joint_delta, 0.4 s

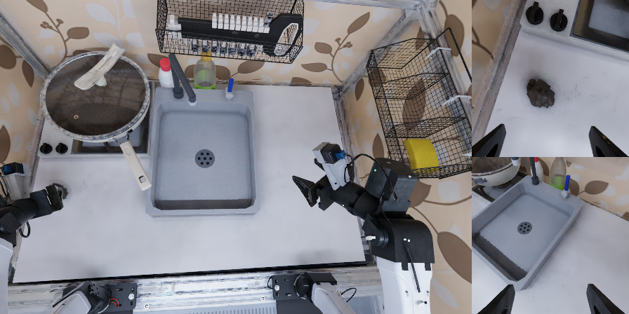R joints -4 65 74 -55 -29 -26, 298 -241 307, 63 46 -62, 58 -81 -1, 73. L joints 33 77 48 -33 11 16, 283 456 114, 50 11 -86, 25 -97 3, 82. Camera 143 9 862, 32 -13 -94, -4 -99 12

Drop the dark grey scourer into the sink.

R500500500500500500501 L513504464528479501501
